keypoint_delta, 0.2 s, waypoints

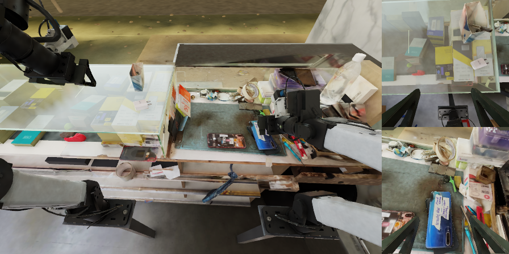R 304 446 391, 6 69 72, 99 -12 3, 92. L -333 246 379, 3 88 48, 100 1 -8, 92. Camera 549, -2 77 64, 100 2 0

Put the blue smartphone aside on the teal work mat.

R496511495502497504502496500
